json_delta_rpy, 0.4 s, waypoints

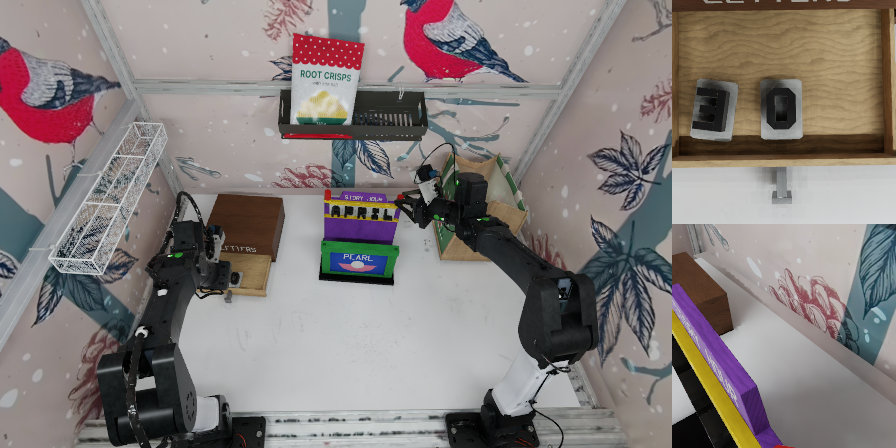R 496 -133 251, 62 72 -32, 75 -66 0, 32. L 333 339 143, 44 -4 -90, -9 -100 0, 40. Camera -128 72 919, 63 -3 -78, -2 -100 2

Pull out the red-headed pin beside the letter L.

{"right": {"position": {"x": 0.1, "y": 0.0, "z": 0.1}, "grip": 0.00}, "left": {"position": {"x": 26.6, "y": 17.9, "z": -24.9}, "rotation": {"roll": 0.0, "pitch": 2.2, "yaw": -2.4}, "grip": 0.38}}
